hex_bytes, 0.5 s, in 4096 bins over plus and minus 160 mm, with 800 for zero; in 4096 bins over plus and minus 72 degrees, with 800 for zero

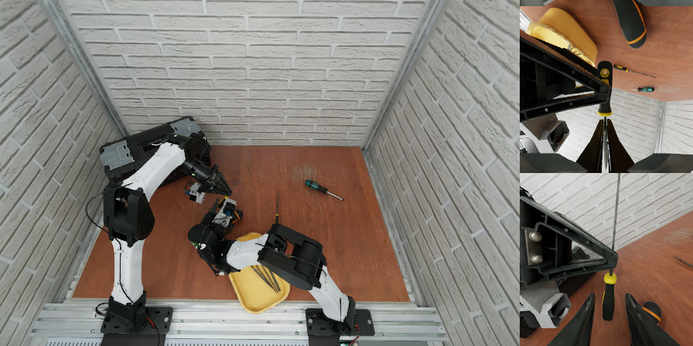R -120 746 444, 11 9 99, 88 45 -14, 39. L -99 698 463, 76 58 -29, 12 31 94, 6. Camera 888, 1 79 62, 100 -1 0

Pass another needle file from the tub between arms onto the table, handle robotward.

80180180680080080092B802802802800800800FFF
